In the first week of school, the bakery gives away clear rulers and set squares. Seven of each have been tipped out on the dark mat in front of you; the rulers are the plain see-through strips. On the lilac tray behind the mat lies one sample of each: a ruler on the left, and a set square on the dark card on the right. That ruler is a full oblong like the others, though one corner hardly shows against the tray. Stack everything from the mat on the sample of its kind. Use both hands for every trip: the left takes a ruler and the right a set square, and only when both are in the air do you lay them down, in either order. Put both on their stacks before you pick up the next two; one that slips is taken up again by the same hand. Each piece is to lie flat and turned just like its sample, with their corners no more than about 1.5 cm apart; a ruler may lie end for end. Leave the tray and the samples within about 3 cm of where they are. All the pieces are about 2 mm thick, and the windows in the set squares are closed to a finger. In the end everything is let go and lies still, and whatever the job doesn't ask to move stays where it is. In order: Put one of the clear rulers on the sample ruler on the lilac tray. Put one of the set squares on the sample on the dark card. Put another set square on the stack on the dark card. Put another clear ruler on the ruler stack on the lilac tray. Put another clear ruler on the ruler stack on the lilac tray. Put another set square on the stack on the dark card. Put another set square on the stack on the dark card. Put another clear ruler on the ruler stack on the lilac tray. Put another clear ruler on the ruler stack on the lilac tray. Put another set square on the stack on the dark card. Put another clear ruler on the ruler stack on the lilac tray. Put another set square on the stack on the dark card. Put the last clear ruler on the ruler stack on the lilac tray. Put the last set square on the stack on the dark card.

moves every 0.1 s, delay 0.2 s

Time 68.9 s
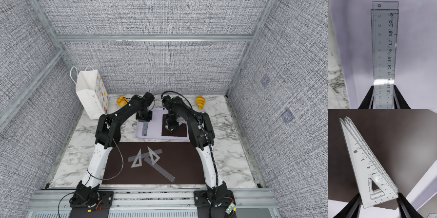C550 R511716383493600498526500403054 L468716397500598518600501493027

R499496502 L501498499
R499496502 L501499498
R499496502 L501500498
R500498501
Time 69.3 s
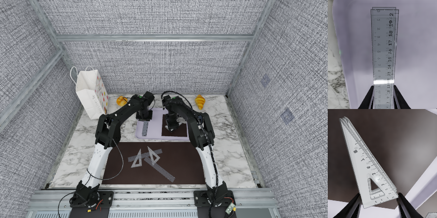C550 R511715383493600498526500403054 L469715397501598519600500493027

hold
hold
hold
R500499500500500500516 L500500499500500500518
R500499500500500500516 L500500500500500500518
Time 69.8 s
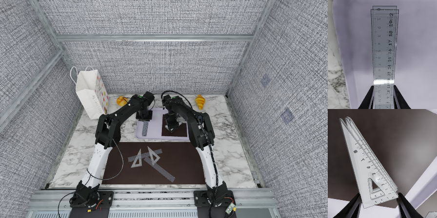C550 R511715383493600498526500403054 L469715397501598519600501494027

R500499501500500500512 L500500500500500500513
hold
hold
hold
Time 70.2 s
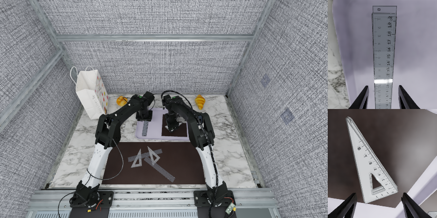C550 R511715383493600498526500403069 L469715397501598519600501494043

R501495499 L500494500
R501489499 L500487500
R501475499 L501471499
R501463498 L501458499500502500500
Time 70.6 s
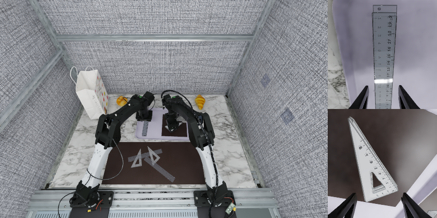C550 R511714384493600498526500403069 L469715397501598519600501494043

R512468489500501497500 L504464484499512500500
R523479479500503494500 L506479467497522502500
R529491472499504492500 L512496438495541504500
R530493477501504492500 L524490427499556501500
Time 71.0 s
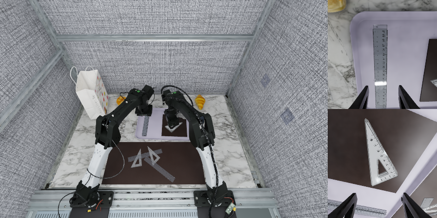C550 R511705384493600500525502403069 L469704397503598521600499490043

R521495490503503494500 L534482424503567496500
R513497499503502496500 L539478429506572493500
R506499504503501498500 L538484430505574493500
R505500503503501499500 L535491428504574495500
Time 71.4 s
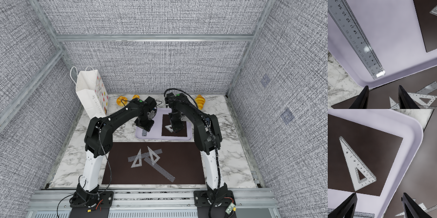C550 R518703376499600497523498403069 L473705371505599509582501443043

R504500503 L533494425503574496500
R505500503 L531494422502574496500
R504498502 L530497422502573495500
R503497502 L528502422501572495500
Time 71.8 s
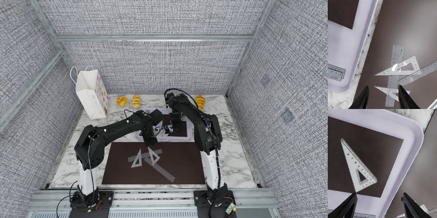C550 R518704376500600498522498403069 L484703346511599502523499403043

R501497501 L522519436501560496500
L517533451501548496500
L511537474501530496500
L509536491501517495500
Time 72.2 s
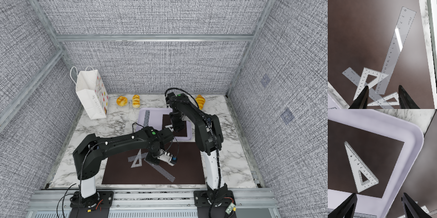C550 R519703377500600500522500402069 L492707321510599493457498410043

L509527499500509495500
L508521500500505496500
L506511499499504497500
L504507498499503497500
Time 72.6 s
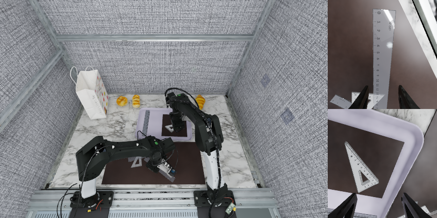C550 R519703377500600500522500402069 L493716317511599493442500419043

L502506497498503499500
L500506496498502499500
L500505496498502500500
L500505496498502500500
